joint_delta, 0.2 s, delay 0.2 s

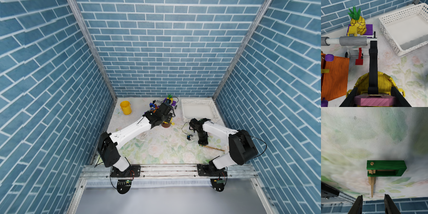R joints 23 86 51 -69 19 -49, 183 -284 59, -11 -39 -91, 97 -25 -1, 33. L joints -48 88 80 -34 -17 -15, 326 16 244, 69 -33 -65, -43 -90 0, 48. Camera -138 74 864, 65 -1 -76, -1 -100 1

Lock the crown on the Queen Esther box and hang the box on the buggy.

R500500500500500500499 L505499497502500500492
